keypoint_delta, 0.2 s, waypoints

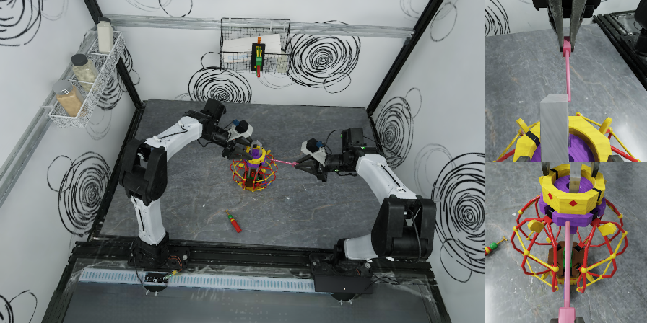R 197 729 468, -86 47 21, 23 -1 97, 10. L 38 711 510, 90 36 -24, -26 1 -97, 49. Camera 930, 1 84 55, 100 -1 0

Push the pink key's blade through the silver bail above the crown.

R500500501502499508497499488 L500514502494514498495517507
